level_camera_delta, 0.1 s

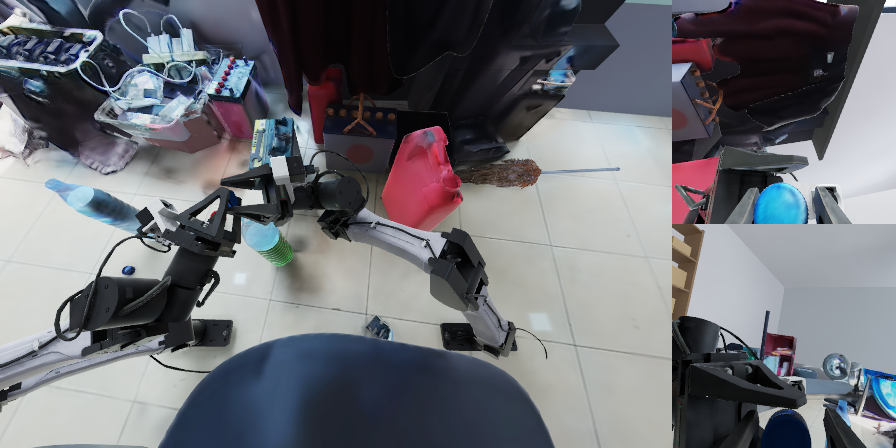R -175 319 182, -82 -50 -28, -22 -17 96, 46. L -181 322 177, 38 -17 91, -1 -98 -18, 38. Camera 725, -1 92 38, 100 1 0

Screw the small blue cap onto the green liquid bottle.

R499501500500500500500 L500500500500500500496
